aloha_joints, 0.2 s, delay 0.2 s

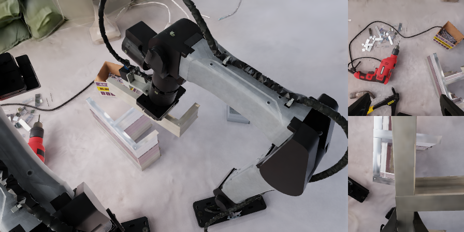R joints 33 79 84 -82 -2 -4, 216 -16 229, 17 16 -97, 61 -79 -3, 15. L joints 26 78 110 -89 7 11, 254 265 362, 54 13 -83, 22 -98 -1, 93. Camera -123 31 712, 55 -15 -82, -26 -96 0
[0.458, 1.362, 1.926, -1.557, 0.127, 0.198, 1.00, 0.581, 1.376, 1.461, -1.427, -0.044, -0.078, 0.16]

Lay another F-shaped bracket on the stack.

[0.458, 1.362, 1.926, -1.557, 0.127, 0.198, 1.00, 0.739, 1.555, 1.658, -1.417, 0.037, 0.213, 0.00]
